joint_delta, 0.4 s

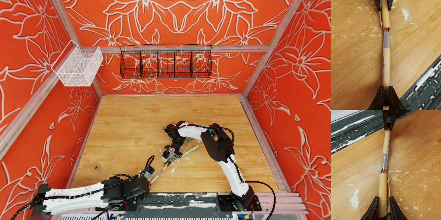R joints 43 134 95 -66 -50 -107, 193 52 14, -65 45 -62, 59 81 -3, 16. L joints -78 29 12 -41 -15 -33, 78 149 26, 36 -45 -82, -67 -74 11, 9. Camera -131 54 877, 64 1 -77, 0 -100 -1

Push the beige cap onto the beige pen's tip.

R540441429610478602484 L483540488588444464491
